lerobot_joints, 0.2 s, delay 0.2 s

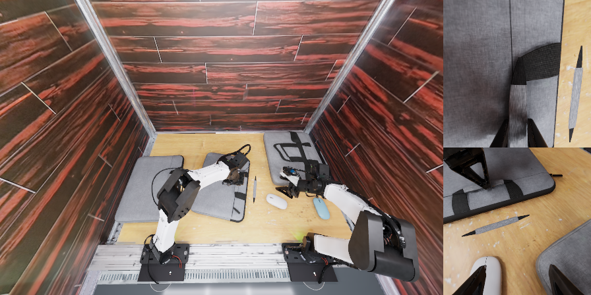R joints -12 77 37 -27 -47 -62, 280 -241 100, 41 66 -62, 85 -52 1, 71. L joints -45 119 85 -38 5 -33, 318 -25 44, 17 -28 -95, -24 -94 23, 18. Camera -46 59 801, 63 0 -78, -1 -100 -1
{"right_j1.pos": -12.4, "right_j2.pos": 77.4, "right_j3.pos": 37.3, "right_j4.pos": -27.4, "right_j5.pos": -47.5, "right_j6.pos": -61.6, "right_grip.pos": 74, "left_j1.pos": -44.8, "left_j2.pos": 118.5, "left_j3.pos": 85.4, "left_j4.pos": -37.9, "left_j5.pos": 4.5, "left_j6.pos": -32.6, "left_grip.pos": 19}

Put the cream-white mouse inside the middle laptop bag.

{"right_j1.pos": -23.6, "right_j2.pos": 74.5, "right_j3.pos": 28.4, "right_j4.pos": -35.3, "right_j5.pos": -56.2, "right_j6.pos": -79.2, "right_grip.pos": 82, "left_j1.pos": -44.8, "left_j2.pos": 119.0, "left_j3.pos": 85.7, "left_j4.pos": -39.0, "left_j5.pos": 4.6, "left_j6.pos": -32.6, "left_grip.pos": 0}
